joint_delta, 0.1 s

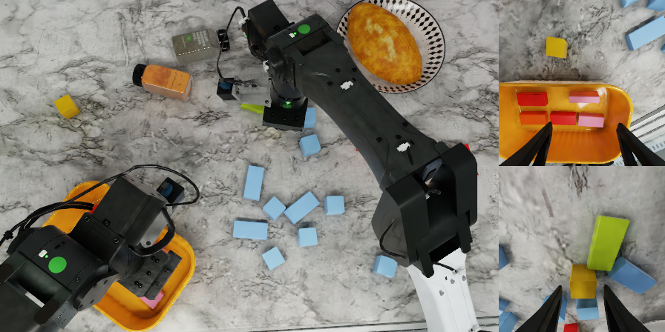R joints 27 141 127 -74 -1 -50, 430 -78 37, 3 2 -100, 98 -21 3, 47. L joints -38 77 58 -62 1 0, 197 149 107, 12 -10 -99, -61 -79 1, 76. Camera 152 -3 749, 25 -1 -97, -6 -100 0

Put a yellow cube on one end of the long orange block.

R503526512499503507501 L500500500500500500501
